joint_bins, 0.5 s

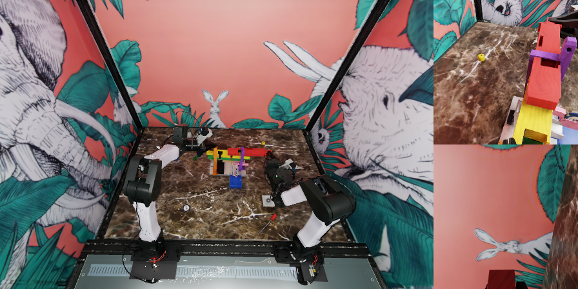R joints 20 100 24 76 16 90, 409 -215 160, 100 2 1, 1 -1 -100, 16. L joints -11 111 77 -2 59 32, 441 65 182, 24 -93 -29, -97 -25 1, 0. Camera -129 56 874, 64 -1 -77, 1 -100 1

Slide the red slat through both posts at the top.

138 131 132 127 137 128 36 128 128 127 129 127 127 0
